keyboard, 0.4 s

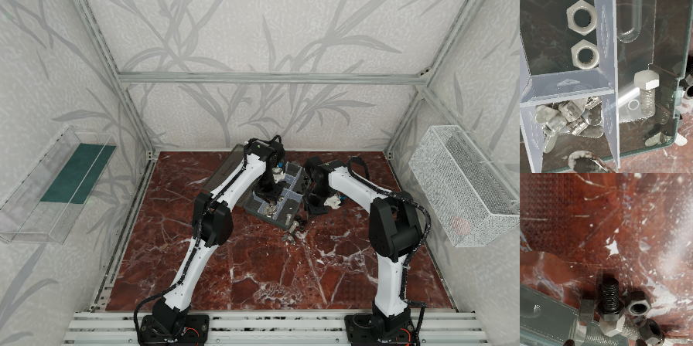R 179 817 477, -17 99 -2, 19 1 -98, 33. L 45 782 505, 23 97 -9, 86 -24 -46, 18. Camera 886, 0 77 63, 100 0 0

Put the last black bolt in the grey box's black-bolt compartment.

R> f41 s6 i1 L> x18
